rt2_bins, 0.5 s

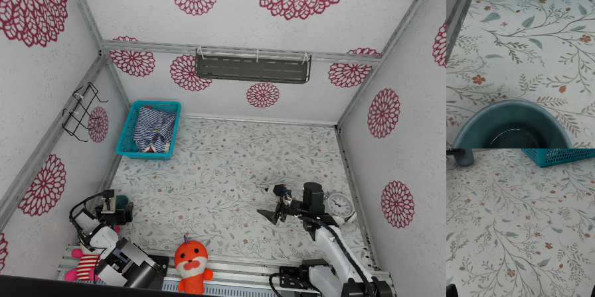R 233 -136 153, 32 87 -36, 94 -35 -1, 92. L 206 438 62, 81 4 -58, 7 -100 2, 86. Camera -112 -1 972, 57 4 -82, 8 -100 1

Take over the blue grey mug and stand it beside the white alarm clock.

0 128 128 128 128 127 128 0 128 128 128 128 130 128 92
